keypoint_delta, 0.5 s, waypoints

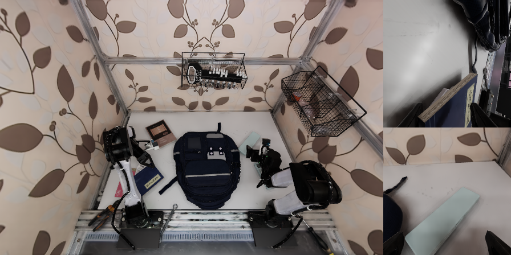R 374 785 497, -1 30 95, 100 5 -1, 93. L -229 842 411, 68 59 -44, 35 -78 -51, 53. Camera 880, 0 77 64, 100 0 0

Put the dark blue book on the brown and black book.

R500500500 L502506500501498503505493496
